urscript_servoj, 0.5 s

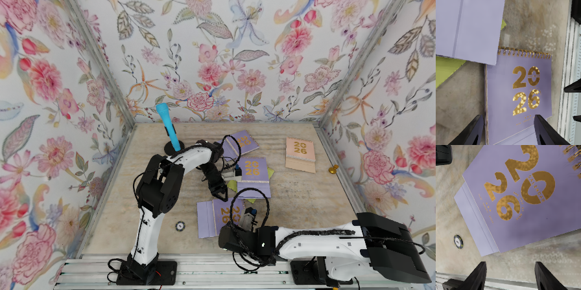R joints 79 89 45 -19 20 103, 117 19 57, 41 36 -84, -37 -78 -51, 52. L joints -30 125 93 -70 37 50, 269 30 61, -43 -44 -79, -84 -10 52, 54. Camera -61 60 798, 64 0 -77, 0 -100 0
servoj([1.3861, 1.5482, 0.7824, -0.3322, 0.3429, 1.8016]) # right
rq_move(113) # right
servoj([-0.5212, 2.1752, 1.6247, -1.2151, 0.6456, 0.8740]) # left
rq_move(105) # left

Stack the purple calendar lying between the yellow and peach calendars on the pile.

servoj([1.3836, 1.5514, 0.7824, -0.3349, 0.3429, 1.8016]) # right
rq_move(114) # right
servoj([-0.5214, 2.1741, 1.6173, -1.2101, 0.6428, 0.8684]) # left
rq_move(107) # left
